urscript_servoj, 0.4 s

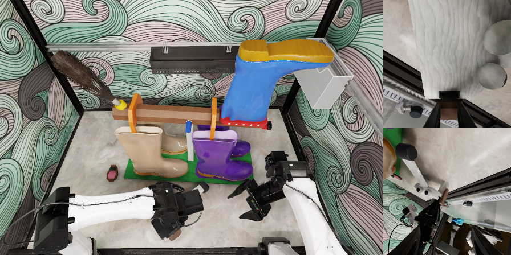R joints 0 62 55 -88 -42 48, 130 -192 183, -5 67 -74, -78 -49 -39, 66. L joints -74 95 73 -68 -1 -110, 88 22 98, 0 1 -100, 61 -79 -1, 22. Camera -127 -56 888, 64 1 -77, 0 -100 -1
servoj([-0.0084, 1.0810, 0.9599, -1.5373, -0.7281, 0.8343]) # right
rq_move(76) # right
servoj([-1.2872, 1.6652, 1.2694, -1.1816, -0.0118, -1.9286]) # left
rq_move(196) # left

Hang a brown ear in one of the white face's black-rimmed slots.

servoj([-0.0084, 1.0810, 0.9599, -1.5371, -0.7267, 0.8343]) # right
rq_move(73) # right
servoj([-1.2837, 1.6729, 1.2425, -1.1465, -0.0098, -1.9205]) # left
rq_move(210) # left
